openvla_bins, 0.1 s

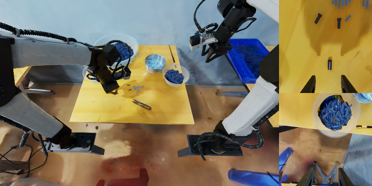R 297 -161 519, -12 53 84, -9 -85 52, 41. L -136 -18 607, 12 47 87, 48 75 -47, 41. Camera 551, -1 -52 -85

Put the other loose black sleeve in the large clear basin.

128 128 128 128 128 128 113 128 128 128 128 128 128 114
